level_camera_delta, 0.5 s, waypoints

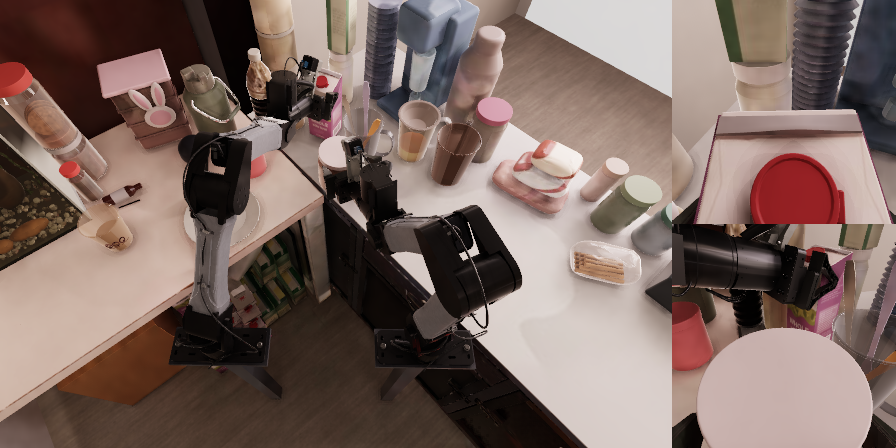R 8 700 572, -39 23 89, 92 0 40, 92. L -48 696 815, 49 28 83, 86 -1 -50, 84. Camera 849, -1 86 51, 100 1 0

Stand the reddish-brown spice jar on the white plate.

R500499500500500500459 L473423450474497511501
